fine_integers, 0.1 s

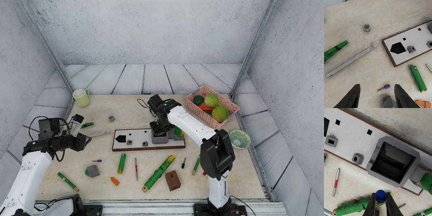R 338 -51 149, 18 17 -97, 47 -88 -7, 15. L 285 299 190, 62 -25 -74, -37 -93 0, 53. Camera -127 -64 881, 65 0 -76, -1 -100 0
33836,-5142,14896,-29101,-7122,-3325,1450,28513,29885,18994,27599,-5360,10636,5250

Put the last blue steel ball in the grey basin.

35991,-5346,14204,-30136,-5233,-3380,0,28502,29878,18980,27598,-5360,10634,5228
